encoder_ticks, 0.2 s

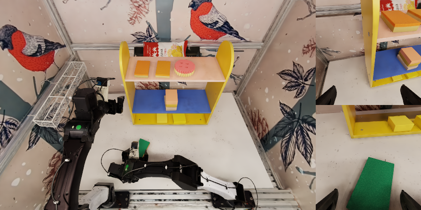R joints 80 149 123 -54 61 81, 235 179 53, 87 -8 -49, -11 -99 -3, 94. L joints -3 62 77 -36 9 4, 344 262 397, 91 -19 -37, -20 -98 -1, 93. Camera -122 57 898, 64 0 -77, 0 -100 -1
2963,3747,3446,1439,2745,2965,94,2017,2758,2930,1641,2155,2091,93

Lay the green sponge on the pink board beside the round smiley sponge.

2952,3788,3422,1507,2741,2944,94,2017,2758,2930,1641,2155,2091,94
